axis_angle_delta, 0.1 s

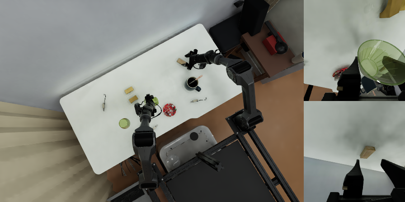R 508 -265 53, 44 37 -82, -64 77 0, 62. L 371 78 62, 28 -32 -90, 89 -26 37, 66. Camera 225 162 1258, 13 -7 -99, -50 -87 0

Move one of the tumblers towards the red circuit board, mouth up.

right gripper: 6.2
left position: 1.0 -1.9 0.7; rotation: 0.35 -0.61 -0.71 13.2; gripper: 2.5
